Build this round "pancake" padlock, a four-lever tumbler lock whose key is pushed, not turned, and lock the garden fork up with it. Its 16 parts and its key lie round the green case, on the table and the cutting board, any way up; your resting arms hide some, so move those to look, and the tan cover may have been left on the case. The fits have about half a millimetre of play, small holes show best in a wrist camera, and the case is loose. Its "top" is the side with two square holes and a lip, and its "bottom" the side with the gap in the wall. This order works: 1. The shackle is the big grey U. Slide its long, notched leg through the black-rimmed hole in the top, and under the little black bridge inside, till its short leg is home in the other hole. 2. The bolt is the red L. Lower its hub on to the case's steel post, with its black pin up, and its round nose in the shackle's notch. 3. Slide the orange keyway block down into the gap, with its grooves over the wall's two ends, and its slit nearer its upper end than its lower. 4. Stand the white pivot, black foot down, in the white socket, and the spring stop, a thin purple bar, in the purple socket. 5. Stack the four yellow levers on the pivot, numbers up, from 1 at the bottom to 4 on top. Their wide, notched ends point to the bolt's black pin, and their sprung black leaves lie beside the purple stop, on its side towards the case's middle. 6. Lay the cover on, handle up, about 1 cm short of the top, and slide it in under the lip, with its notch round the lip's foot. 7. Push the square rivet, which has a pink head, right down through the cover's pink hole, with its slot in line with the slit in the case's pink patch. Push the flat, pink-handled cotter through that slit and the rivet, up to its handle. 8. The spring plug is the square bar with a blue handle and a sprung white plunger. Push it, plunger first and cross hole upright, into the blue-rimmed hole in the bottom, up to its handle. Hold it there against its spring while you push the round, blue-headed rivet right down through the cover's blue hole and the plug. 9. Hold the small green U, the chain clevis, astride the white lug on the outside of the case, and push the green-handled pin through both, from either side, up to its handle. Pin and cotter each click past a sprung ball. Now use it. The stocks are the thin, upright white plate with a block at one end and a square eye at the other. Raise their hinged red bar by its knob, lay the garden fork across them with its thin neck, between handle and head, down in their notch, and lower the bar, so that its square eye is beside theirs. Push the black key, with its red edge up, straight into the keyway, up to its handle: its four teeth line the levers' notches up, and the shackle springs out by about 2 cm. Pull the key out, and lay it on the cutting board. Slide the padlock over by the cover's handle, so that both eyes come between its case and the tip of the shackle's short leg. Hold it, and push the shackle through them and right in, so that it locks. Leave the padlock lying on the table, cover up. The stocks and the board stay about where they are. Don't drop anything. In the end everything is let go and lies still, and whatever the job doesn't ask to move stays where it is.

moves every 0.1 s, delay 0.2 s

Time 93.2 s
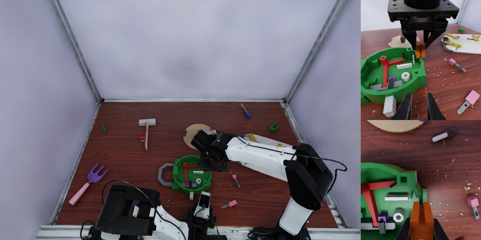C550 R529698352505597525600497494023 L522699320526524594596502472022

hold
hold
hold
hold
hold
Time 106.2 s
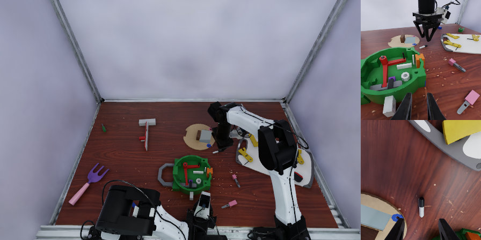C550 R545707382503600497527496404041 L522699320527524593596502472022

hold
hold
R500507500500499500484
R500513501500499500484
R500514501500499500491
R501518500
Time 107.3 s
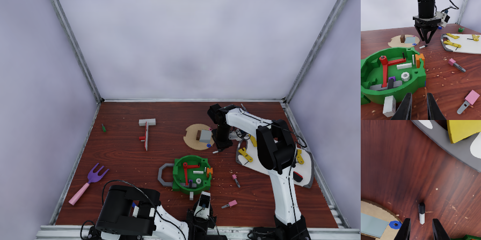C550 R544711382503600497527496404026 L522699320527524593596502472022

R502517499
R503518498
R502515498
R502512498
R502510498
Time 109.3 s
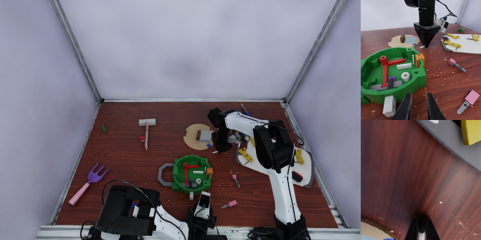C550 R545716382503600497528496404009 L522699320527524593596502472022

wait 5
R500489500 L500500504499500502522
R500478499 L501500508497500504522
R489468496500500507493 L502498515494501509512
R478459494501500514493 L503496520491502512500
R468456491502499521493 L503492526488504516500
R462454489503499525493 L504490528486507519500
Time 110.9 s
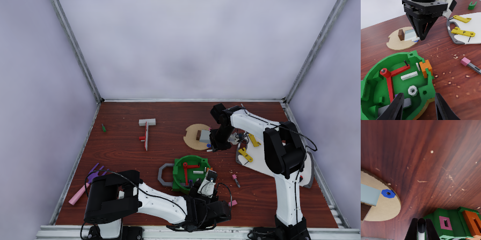C550 R533705375472596492529501404009 L522695336522550584591521464043

R458455484501496530493 L491478518484524517500
R459454482501495530493 L488473515485527514500
R460452480501494530493 L486470512486529512500
R462451478500493531493 L483465507489531509500
R464450477500493531493 L482462503491532507500
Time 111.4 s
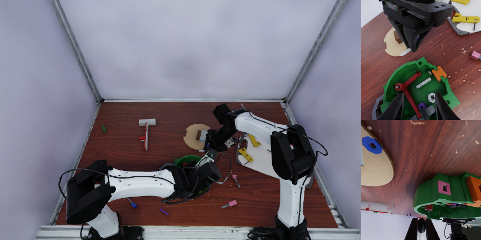C550 R522696369445583489531508405009 L516685346528568567576528441043

R468450477500492530493 L482461497493533504500
R471452478500492528493 L483461494495532502500
R476456481501493524492 L488468491497528500500
R479459482501493522492 L491472488499525499500
R482462483501494519492 L494476488500522498500
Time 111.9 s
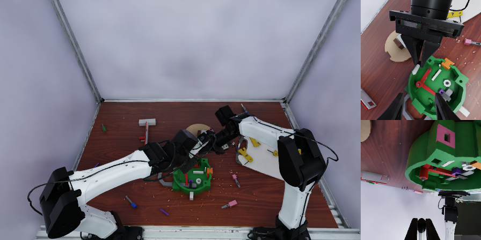C550 R514687362425564482534514407009 L506671350541575551553526419043

R484463484501494518493 L495476490501519497500
R486466485502494516492 L496475492502516495500
R488469488502495514492 L499478494502512495500
R489472489502496512493 L504484496502509495500
R490473490502496511492 L508490498502507496500
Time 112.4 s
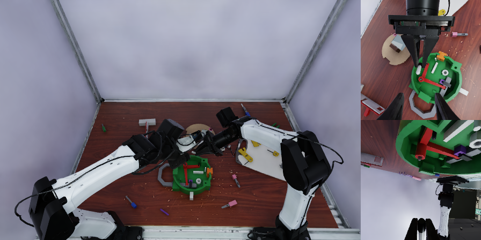C550 R511682358418552477536517408009 L501666348550576541537524410043

R491474490502496510492 L509493501502505496500
R491474490502496510492 L510495503502504496500
R491475489502496510492 L511497504502504495500
R492475489502496509492 L512497505502503495500
R492476491503497508492 L511496504502503495500
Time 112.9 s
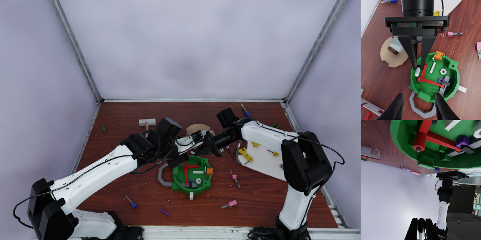C550 R510680356415547475536518409009 L502666347551576539534524409043

R492476493503497507492 L509497503502503496500
R493477493503497507492 L507496502501503496500
R493478494503497507492 L507496502501502496500
R493478494503497507492 L507496502501502496500
R494481495503498506492 L507496502501502496500
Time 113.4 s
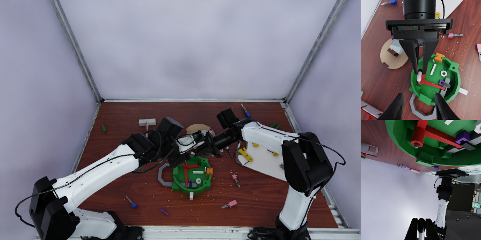C550 R510679355415545475537519409009 L503666348552576539533525409043

R496487497502499504492 L506497501501502497500
R498495499 L504498501
R500501500
R501503500
R501503500
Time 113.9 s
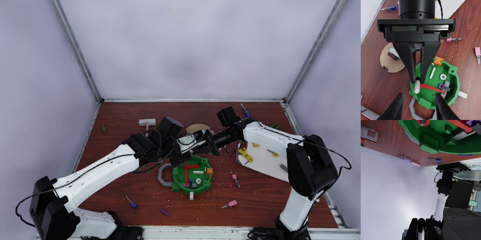C550 R508674354413541474537524410009 L505665348555573539532524409043

R501503500 L498501500
R500502501 L498501500
R500502501 L498501500
R500502501 L499501500
hold
R500502501
hold
L500503502499499502500
L502504505499499503500
L502503505499498503500
L503501506
L504496506
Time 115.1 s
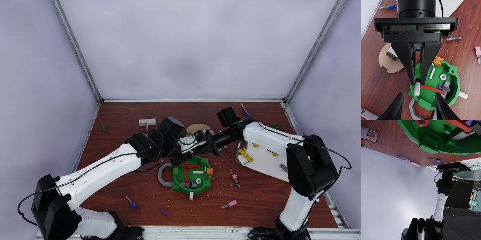C550 R508674354413541474537523410009 L506668349554576537531523408043

L505496507
L506494507
L505492506503499499500
L505490505503499498500
L504489505503499498500
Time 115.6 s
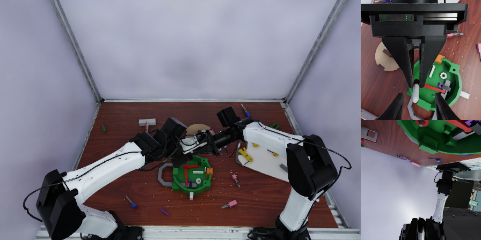C550 R508674354413541474537523410009 L506670350552577537531523408044

L504489505503499498500
L504489504503499498500
L504490504503499498500
L502494503
L501497502
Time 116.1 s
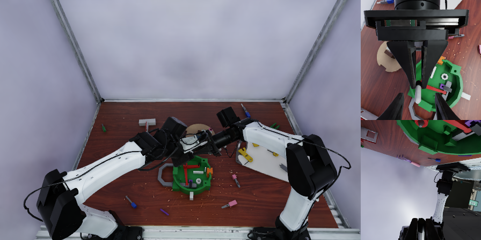C550 R508674354413541474537523410009 L506669351552576538532524408044

hold
hold
hold
L502500499
L503500498499500500500
L503500498
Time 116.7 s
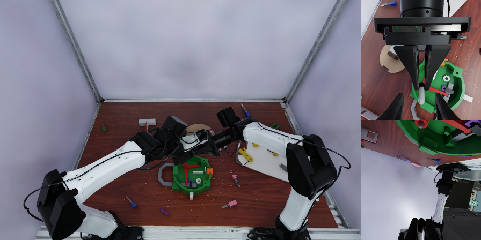C550 R508674354413542474537523410009 L507668351552575540533525409044

L502501499
L501503499
L500504499
L500503499
L500502498
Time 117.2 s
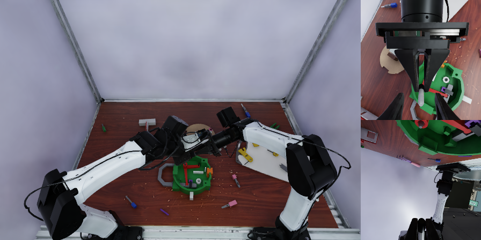C550 R508674354413542474537523410009 L507668351553575540533525409044

hold
hold
hold
hold
hold
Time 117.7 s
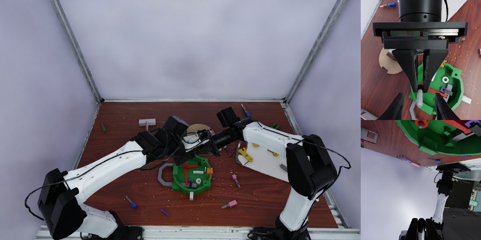C550 R508674354413542474537523410009 L508668351553575539533524409044

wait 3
L499501500499500501460
L499500500499500500460
L499500500500500500478
L500500500500500500495
L500500500500500500495
L500500500500500500495
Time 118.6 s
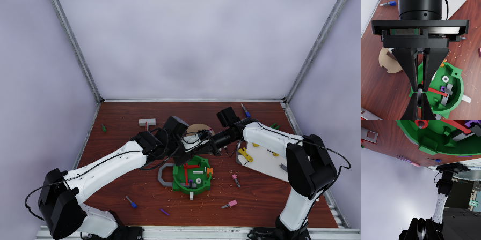C550 R508674354413542474538523410009 L507668351552576539533524409007

hold
hold
hold
hold
R500499500499500500525
R500499500499500500525
R500500500500500500519
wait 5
R507496502
R514493505
R524488507
